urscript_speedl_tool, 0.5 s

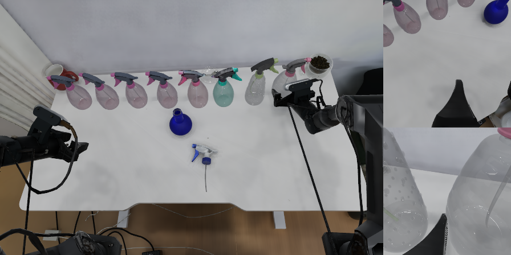R 282 790 566, -21 40 89, 97 -1 23, 82. L -373 577 278, 25 84 49, 87 2 -49, 54. Camera 850, -8 88 47, 100 10 0

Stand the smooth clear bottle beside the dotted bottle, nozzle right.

speedl(in_tool([-0.010, -0.001, 0.004, 0.00, 0.00, 0.00]), a=5) # right
rq_move(149) # right
speedl(in_tool([-0.007, -0.009, -0.005, 0.00, 0.03, -0.05]), a=5) # left
rq_move(112) # left
